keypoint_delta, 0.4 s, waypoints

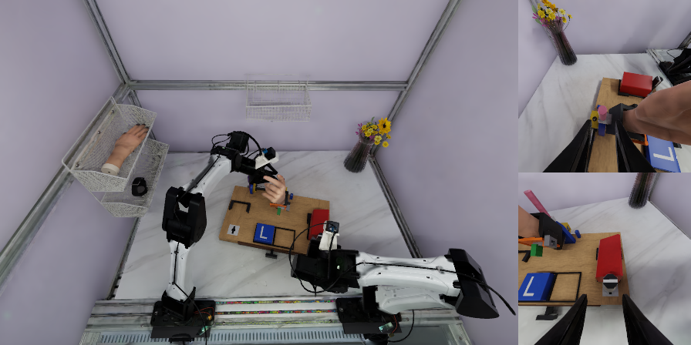R 216 737 304, 13 59 80, 98 6 -20, 44. L 65 671 535, 89 46 -2, -2 -1 -100, 32. Camera 883, 1 77 63, 100 -1 0

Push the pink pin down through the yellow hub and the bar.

R506507497511503499502495501 L500500500500500496500500505
